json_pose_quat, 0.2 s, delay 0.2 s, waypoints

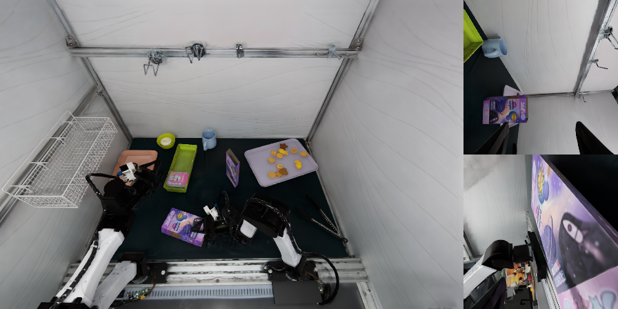R 150 94 50, -11 96 -24, 1 -24 -97, 67. L 317 225 303, 89 -44 -6, 0 -14 99, 70. Camera -125 -41 927, 63 -2 -78, -2 -100 1
{"right": {"position": [0.150, 0.094, 0.050], "rotation": [0.615, -0.786, -0.039, 0.038], "gripper": 0.067}, "left": {"position": [0.317, 0.225, 0.303], "rotation": [0.559, 0.642, 0.344, 0.397], "gripper": 0.070}}

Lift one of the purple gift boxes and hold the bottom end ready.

{"right": {"position": [0.156, 0.097, 0.050], "rotation": [0.612, -0.790, -0.027, 0.029], "gripper": 0.066}, "left": {"position": [0.317, 0.225, 0.302], "rotation": [0.557, 0.646, 0.343, 0.393]}}
